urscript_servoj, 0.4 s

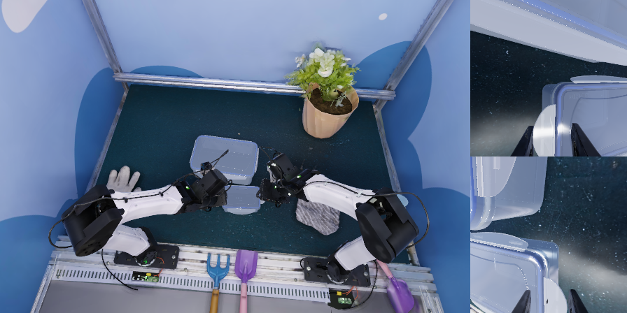R joints 45 87 45 -23 -12 42, 225 -60 61, 17 42 -89, 5 -91 -42, 29. L joints -50 75 33 -15 -8 -54, 209 87 62, 44 -32 -84, 9 -92 39, 29. Camera -192 21 987, 52 2 -85, 8 -100 2
servoj([0.7908, 1.5136, 0.7877, -0.4067, -0.2111, 0.7325]) # right
rq_move(173) # right
servoj([-0.8798, 1.3020, 0.5739, -0.2555, -0.1337, -0.9342]) # left
rq_move(172) # left

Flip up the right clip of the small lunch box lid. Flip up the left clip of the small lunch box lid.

servoj([0.8049, 1.5427, 0.8032, -0.4080, -0.1989, 0.7311]) # right
rq_move(123) # right
servoj([-0.8939, 1.3360, 0.5887, -0.2397, -0.1402, -0.9390]) # left
rq_move(122) # left
